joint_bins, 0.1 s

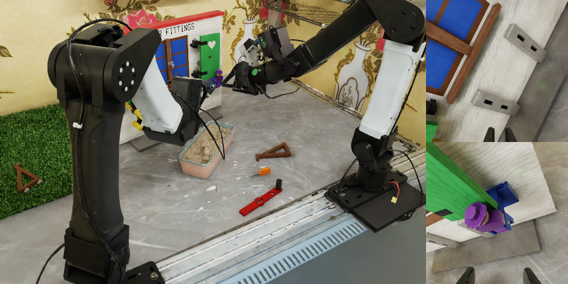R joints 12 89 42 17 -11 31, 413 -174 132, 78 38 -50, 8 -85 -52, 41. L joints -50 107 46 39 -33 40, 379 17 115, 92 -22 -32, -39 -53 -75, 10. Camera -355 291 545, 73 -39 -56, -47 -88 0

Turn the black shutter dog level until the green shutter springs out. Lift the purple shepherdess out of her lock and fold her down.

130 128 130 124 133 121 116 128 131 124 134 123 135 25
